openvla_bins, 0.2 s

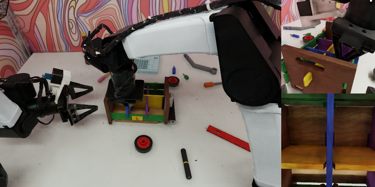R -39 33 589, 4 53 85, 100 4 -8, 8. L -153 15 566, 95 -17 25, 30 64 -71, 87. Camera 495, -3 -74 -68

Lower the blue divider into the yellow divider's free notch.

128 130 129 128 127 128 57 128 128 128 128 128 128 235
